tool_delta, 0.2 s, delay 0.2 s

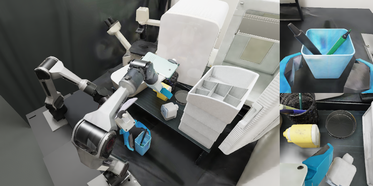R 103 565 551, 39 80 46, 77 -1 -64, 107. L 7 735 362, 64 50 -58, -67 -1 -74, 85. Camera 789, 0 72 69, 100 0 0

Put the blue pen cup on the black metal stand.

R421570442484502493501 L502501505500500500443
